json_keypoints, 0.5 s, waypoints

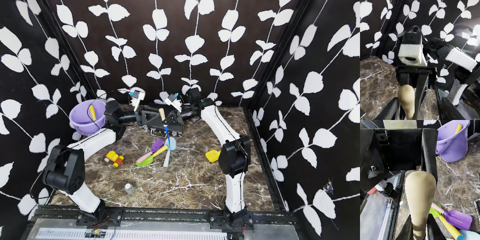R 366 17 276, -17 93 -33, 86 -3 -51, 18. L 374 51 327, 13 -99 8, -85 -7 52, 57. Camera -124 -55 875, 64 0 -77, 2 -100 2
{"right": {"points": [386.4, -94.9, 315.4, 350.1, 17.2, 285.8, 382.8, 16.1, 266.3]}, "left": {"points": [358.6, 169.3, 317.6, 341.0, 47.9, 346.8, 406.8, 53.4, 306.9]}}

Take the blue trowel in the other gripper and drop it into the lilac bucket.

{"right": {"points": [385.2, -94.6, 316.3, 357.2, 17.2, 281.4, 374.5, 16.6, 271.4]}, "left": {"points": [369.3, 149.0, 306.8, 356.7, 26.7, 335.4, 421.7, 35.0, 292.9]}}
